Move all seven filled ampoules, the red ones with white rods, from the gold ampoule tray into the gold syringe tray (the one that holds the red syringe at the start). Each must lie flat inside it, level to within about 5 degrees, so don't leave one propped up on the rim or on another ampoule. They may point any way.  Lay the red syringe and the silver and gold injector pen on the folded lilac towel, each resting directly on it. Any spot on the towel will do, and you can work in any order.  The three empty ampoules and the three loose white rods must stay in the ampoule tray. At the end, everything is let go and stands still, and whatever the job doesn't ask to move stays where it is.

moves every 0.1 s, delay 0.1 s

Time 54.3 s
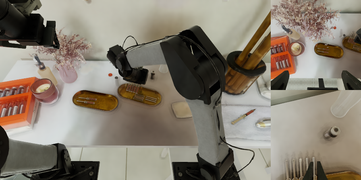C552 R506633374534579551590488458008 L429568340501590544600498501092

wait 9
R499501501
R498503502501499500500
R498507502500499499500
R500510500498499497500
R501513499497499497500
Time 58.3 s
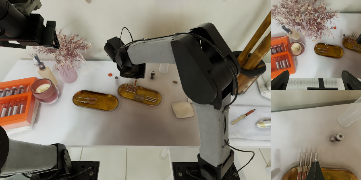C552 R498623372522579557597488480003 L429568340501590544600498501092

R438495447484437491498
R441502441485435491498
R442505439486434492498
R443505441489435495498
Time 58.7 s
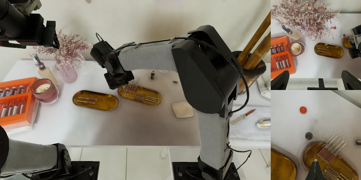C552 R478626355496589546585479548003 L429568340501590544600498501092

R443505444491436497498
R449507453494442500498
R453510460496448502498
R462515470496459502498
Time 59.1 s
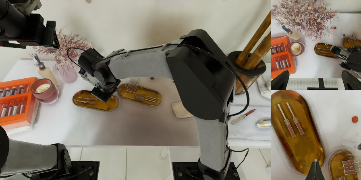C552 R464628341477591534545480587003 L429568340501590544600498501092

R470517475496467501498
R477513483497478502498
R481507490498486504498
R484499493498492505498
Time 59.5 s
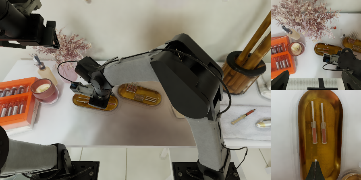C552 R460635337473593525523481595003 L429568340501590544600498501092

R487496493497495504498
R488494493497496504498
R488493493497496505498
R488492493498496505498
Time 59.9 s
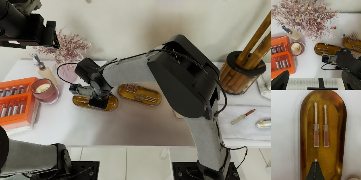C552 R459636337472593525521481596003 L429568340501590544600498501092

R489492493498497505498
R490492495498497504498
R492493497499498503498
R495494499
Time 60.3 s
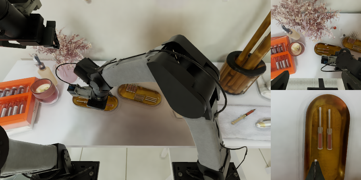C552 R457635335468592522519483597003 L429568340501590544600498501092

R499498499
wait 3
R499501502
R498503504501500501498
R497506505
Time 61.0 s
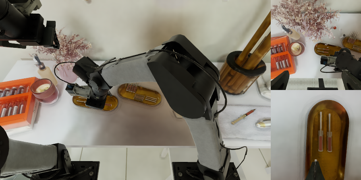C552 R456634335467592522518484597003 L429568340501590544600498501092

R498511504501501499498
R501516502
R502518502499501497498
R503516501499501497498
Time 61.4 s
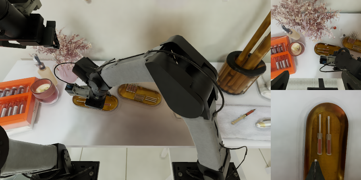C552 R455636336467592522518483597003 L429568340501590544600498501092

R503514501499501497498
R503510501
R502508501
R502507502
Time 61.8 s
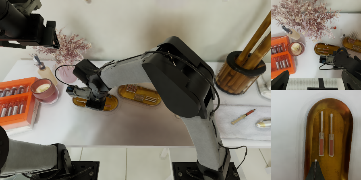C552 R455638336468592521518484597003 L429568340501590544600498501092

R502507502
R502507502
R502506502
R502504502
R501501502
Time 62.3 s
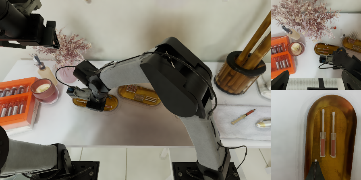C552 R456640335469593521518484597003 L429568340501590544600498501092

R501500502
hold
R501500501501500500514
R501500501501500500507
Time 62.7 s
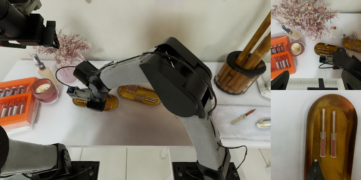C552 R455640336469593521518484597005 L429568340501590544600498501092

hold
hold
hold
hold
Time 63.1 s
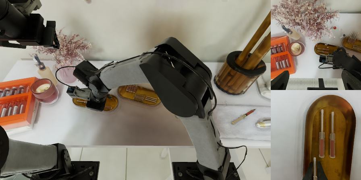C552 R455639336469593522518483597008 L429568340501590544600498501092

hold
R500491500501500501500
R498482501502500503500
R496471503503500506500
R495461504505500508500
R508456507505512507500
R522458509504524504500
R541470519503542503500
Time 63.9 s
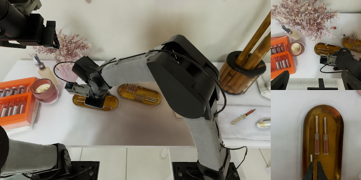C552 R456631337467590528525480595008 L429568340501590544600498501092

R554482529502556502500
R560490541505565505500
R563492553509570508500
R565491558514571511500
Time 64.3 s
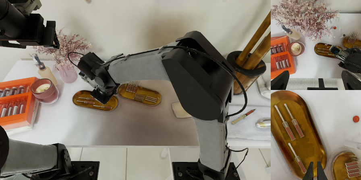C552 R468630346484590541564478573008 L429568340501590544600498501092

R565491558517571513500
R566494551519566513500
R565499546520562512500
R558501536520553510500
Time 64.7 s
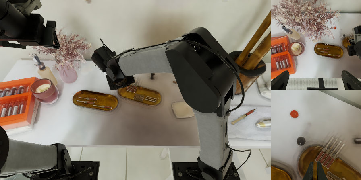C552 R486627364509581558597480514008 L429568340501590544600498501092

R552501529519546509500
R536503520515533506500
R525508514511523503500
R514511508506514501500
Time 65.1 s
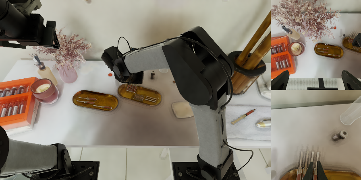C552 R501630373530573562594488468008 L429568340501590544600498501092

R508510506504509500500
R506504505503506500500
R504499506503505500500
R504496506503504500500
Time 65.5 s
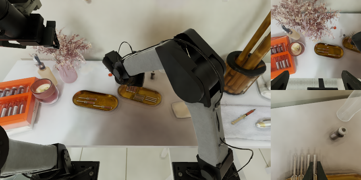C552 R502633373533572561593488464008 L429568340501590544600498501092

R503496506503504500500
R504497505503504500500
R504497505503503500500
R504497504502503500500
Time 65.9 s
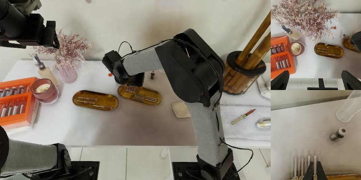C552 R502633374534572561592489462008 L429568340501590544600498501092

R503498503
hold
hold
hold
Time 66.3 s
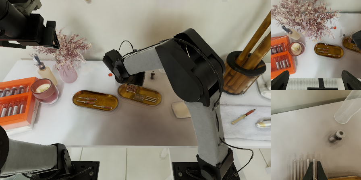C552 R503632375535571562591489460008 L429568340501590544600498501092

hold
R499503500
R499505501
R500508501
R500509501499500499500
R500509500
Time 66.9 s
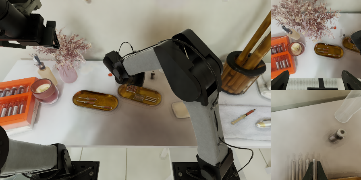C552 R503634375536571561591488460008 L429568340501590544600498501092

R500509499499500499500
R500505500
hold
hold
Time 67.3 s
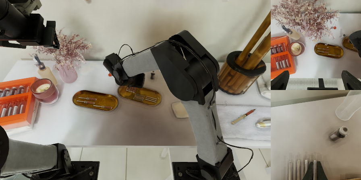C552 R503636375537571560591486460008 L429568340501590544600498501092

hold
hold
R499500501500500500492
R500500500500500500492
hold
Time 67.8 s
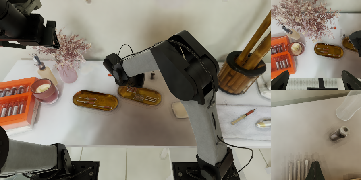C552 R503636375537571560591487460003 L429568340501590544600498501092

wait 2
R498489501502500502498
R497478503504500504498
R495467504506500506498
R494455506509500508498
R479450498507488506498
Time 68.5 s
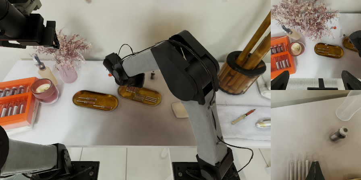C552 R503634375536571561591489460003 L429568340501590544600498501092

R465452489504477502498
R450467472498459494498
R435484455493445486498
R430499445492437480498
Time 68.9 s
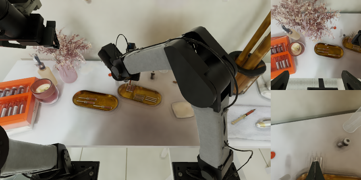C552 R490622372516567572599492486003 L429568340501590544600498501092

R430505443493433477498
R431509444498432477498
R431509445502431478498
R429509454508432479498
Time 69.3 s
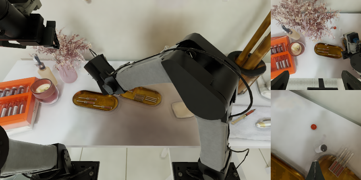C552 R470625358487569571589476539003 L429568340501590544600498501092

R426511462514432480498
R430517476518440481498
R435523485521447482498
R444516493519459487498
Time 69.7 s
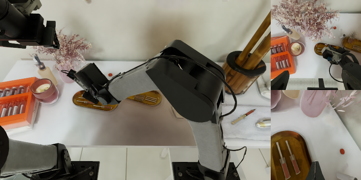C552 R448630351455562564544453576003 L429568340501590544600498501092

R453507497516468492498
R469506494509478494498
R481509491504485495498
R489511489501489496498
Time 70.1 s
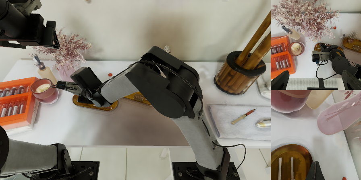C552 R439634353447558561525441577003 L429568340501590544600498501092

R492512489499492497498
R492510489499493498498
R492508490498493499498
R492505490499493500498
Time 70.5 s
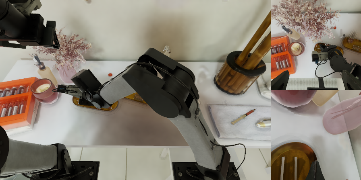C552 R439638352447560560520441578003 L429568340501590544600498501092

R491502490499494500498
R492501491499494500498
R492501491499494500498
R492501491499494500498
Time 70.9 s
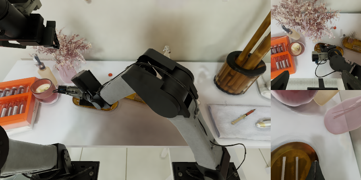C552 R439638352447560560520441578003 L429568340501590544600498501092

R492501491499494500498
R493501491499495500498
R494500493499496500498
R496500494
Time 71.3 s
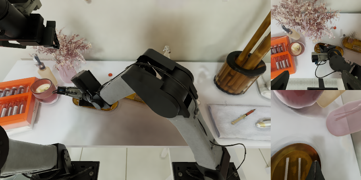C552 R438638351445561557517441579003 L429568340501590544600498501092

R498500497
hold
hold
hold
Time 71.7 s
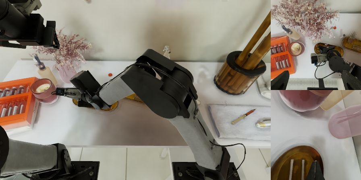C552 R437638350444561556516441580003 L429568340501590544600498501092

hold
R500500501500500500514
R500500501500500500507
hold
hold
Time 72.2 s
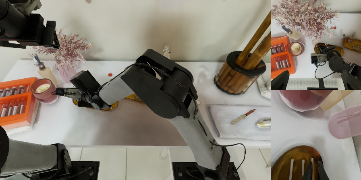C552 R437638350444561556516441580010 L429568340501590544600498501092

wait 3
R499490501501500502500
R498480502502500504500
R496468503503500506500
R496457503505500508500
R510462496497505506500
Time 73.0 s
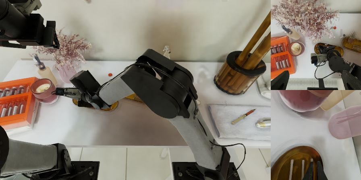C552 R437638350444561556516441580008 L429568340501590544600498501092

R525468489489510504500
R549481484478521503500
R566493484471531503500
R574493497471544506500
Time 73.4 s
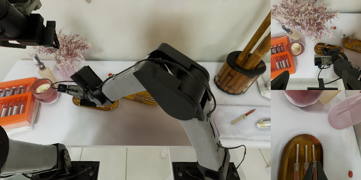C552 R448635343454574549523456587008 L429568340501590544600498501092

R576486514474554508500
R571474533482562512500
R566466545489566514500
R555456555498568517500
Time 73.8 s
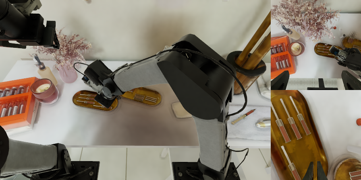C552 R471635348482588544567478571008 L429568340501590544600498501092

R550449561503569519500
R547451561507569519500
R546459559508569517500
R544484548507563512500
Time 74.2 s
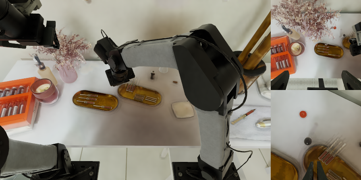C552 R485620367501587549598490514008 L429568340501590544600498501092

R543505537505558508500
R538521518502543501500
R532526507501531498500
R523521501501519497500
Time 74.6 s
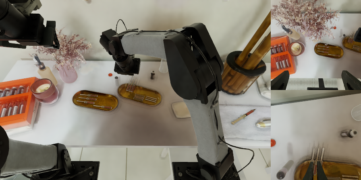C552 R495626375521588542595491470008 L429568340501590544600498501092

R518516500502512496500
R515512502502508496500
R514513502502506496500
R513511502501505496500
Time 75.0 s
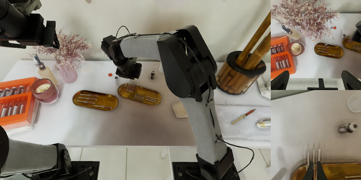C552 R496630374524589540593491464008 L429568340501590544600498501092

R513507502502505496500
R514505501502504496500
R513503502502504496500
R513503501502504496500
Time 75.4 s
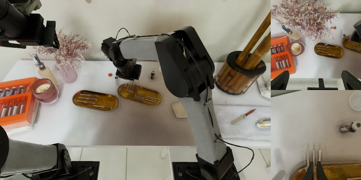C552 R496631375525589539593490464008 L429568340501590544600498501092

R513503502502504496500
R512503501501504497500
R509502501501503498500
R505501500
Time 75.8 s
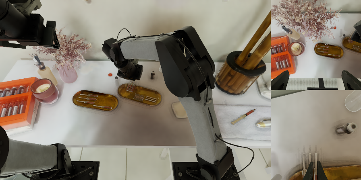C552 R499632375528587540591489460008 L429568340501590544600498501092

hold
hold
hold
hold
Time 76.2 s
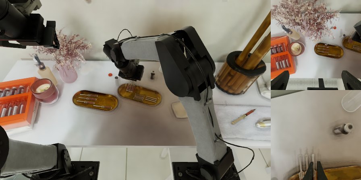C552 R500632375529587540591488460008 L429568340501590544600498501092

R498502501
R497504503501501501500
R498508502
R500511501499501499500
R501511499
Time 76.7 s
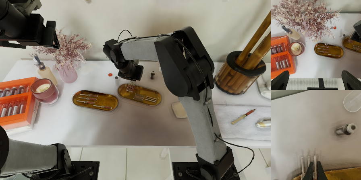C552 R499633376529587541591489459008 L429568340501590544600498501092

R501510498498500498500
R501506499
R500503500
hold
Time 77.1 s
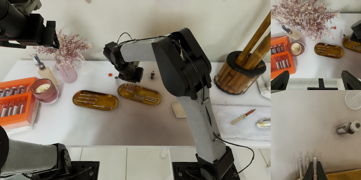C552 R500636375530587539590487459008 L429568340501590544600498501092

hold
hold
hold
hold
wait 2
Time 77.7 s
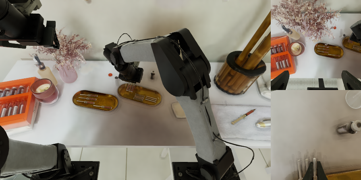C552 R500637375531587539590487459008 L429568340501590544600498501092

hold
hold
R499499500500500500492
R499499500500500500492
R499498501
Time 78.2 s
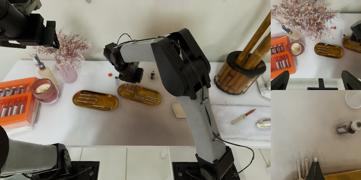C552 R500637375531587538590486459003 L429568340501590544600498501092

R499498501
R498498501
R497488503503500502498
R496478504505500504498
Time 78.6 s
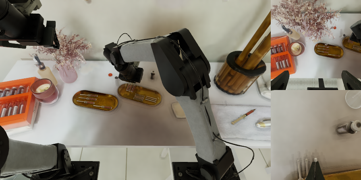C552 R500637375531587539590486459003 L429568340501590544600498501092

R496467505507500506498
R495455506509500508498
R483453494505489506498
R472457481500477503498
R461471460492461497498
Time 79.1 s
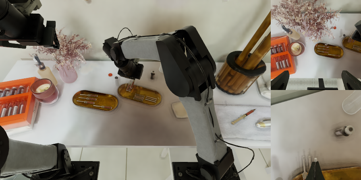C552 R498629376527586543592491461003 L429568340501590544600498501092

R451485441484448492498
R450495430481440489498
R453497428481437489498
R458497429482435490498
